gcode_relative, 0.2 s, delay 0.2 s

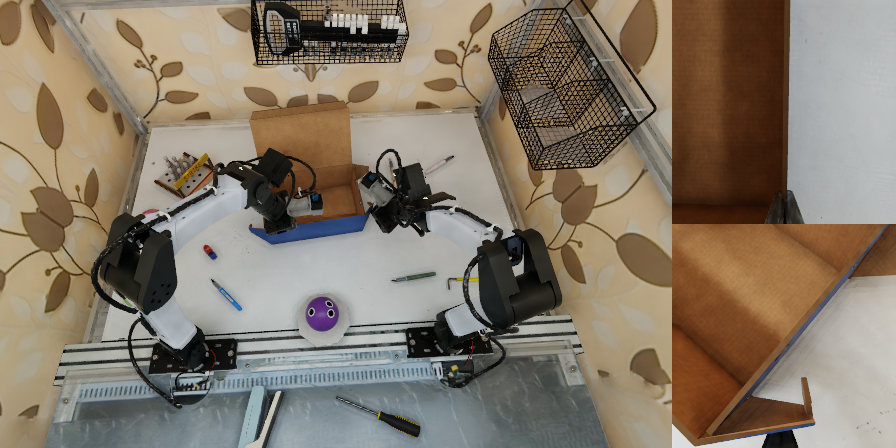R 326 -155 79, 42 45 -79, 71 -70 -2, 0. L 291 61 99, 6 -33 -94, -99 -10 -3, 2. Camera -141 -33 889, 48 -2 -88, -6 -100 -1

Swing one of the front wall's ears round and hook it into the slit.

T1 G91 G1 X0.0 Y0.0 Z0.0 A0.2 B-0.4 C0.0 S0.5
T2 G91 G1 X0.0 Y0.0 Z0.0 A0.0 B0.0 C0.0 S0.0
